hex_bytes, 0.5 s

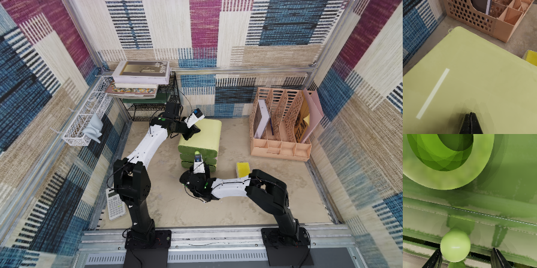R -23 806 440, -1 37 93, 100 -4 3, 49. L -29 666 557, 69 63 35, 44 2 -90, 0. Camera 906, -1 78 63, 100 2 0

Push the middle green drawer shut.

6327A47118088018127B57FE7FB7FE7FA805800FFF
